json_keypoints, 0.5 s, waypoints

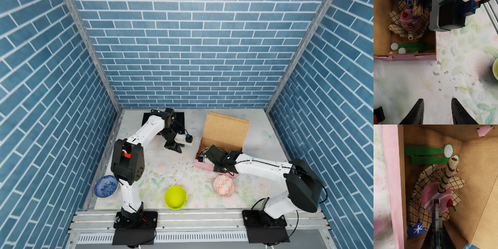R 272 -116 93, 57 -10 -82, 81 -12 57, 9. L 307 93 159, -17 -50 -85, -95 32 0, 37. Camera -135 77 889, 64 -2 -77, -1 -100 1
{"right": {"points": [204.4, -104.2, 191.6, 260.7, -114.0, 85.1, 283.8, -117.5, 101.5]}, "left": {"points": [328.3, 152.9, 260.5, 280.6, 101.9, 158.9, 334.3, 83.5, 158.8]}}

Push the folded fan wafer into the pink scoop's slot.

{"right": {"points": [208.7, -104.8, 185.5, 268.6, -115.4, 81.5, 284.7, -117.9, 93.0]}, "left": {"points": [328.2, 153.1, 260.5, 280.6, 101.9, 158.9, 334.3, 83.5, 158.9]}}
